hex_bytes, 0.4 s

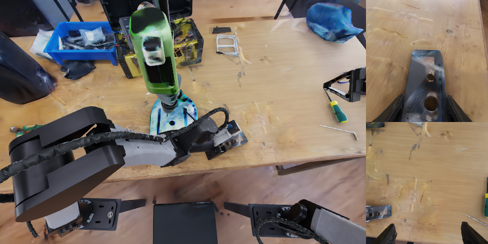R 375 294 238, -14 79 59, 98 1 22, 76. L 149 537 174, 80 56 21, 29 -6 -95, 50. Camera 557, -1 90 43, 100 1 0

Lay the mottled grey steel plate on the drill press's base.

8008008008008008002B277585454E94A80375DE56
